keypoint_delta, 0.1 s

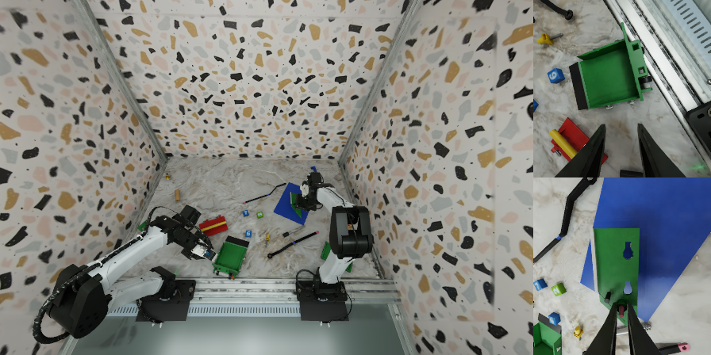R 189 810 491, -28 93 24, 95 30 -5, 13. L -214 796 258, 46 88 -8, -48 17 -86, 42. Camera 872, 3 76 64, 100 -4 0

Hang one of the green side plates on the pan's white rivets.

R469497490482495485455491490 L515491509471516528479506531
